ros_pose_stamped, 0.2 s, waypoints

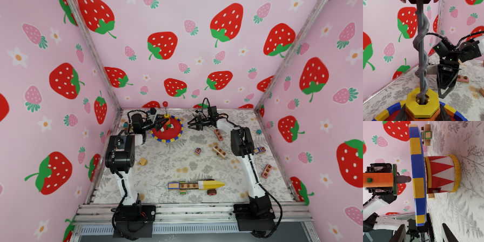R 506 9 98, -12 98 -15, 1 -15 -99, 38. L 485 163 202, 50 -86 -1, -86 -50 3, 32. Camera -114 86 904, 63 -2 -78, -2 -100 2
right_pose: {position: {x: 0.5064, y: 0.0093, z: 0.0979}, orientation: {x: -0.756, y: -0.045, z: 0.043, w: 0.652}}
right_gripper: {position: 0.0381}
left_pose: {position: {x: 0.4850, y: 0.1632, z: 0.2016}, orientation: {x: 0.623, y: -0.345, z: 0.603, w: 0.361}}
left_gripper: {position: 0.0316}

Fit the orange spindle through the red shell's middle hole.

right_pose: {position: {x: 0.5063, y: 0.0092, z: 0.0968}, orientation: {x: -0.757, y: -0.044, z: 0.043, w: 0.651}}
right_gripper: {position: 0.0377}
left_pose: {position: {x: 0.4841, y: 0.1691, z: 0.2100}, orientation: {x: 0.601, y: -0.355, z: 0.621, w: 0.355}}
left_gripper: {position: 0.0000}
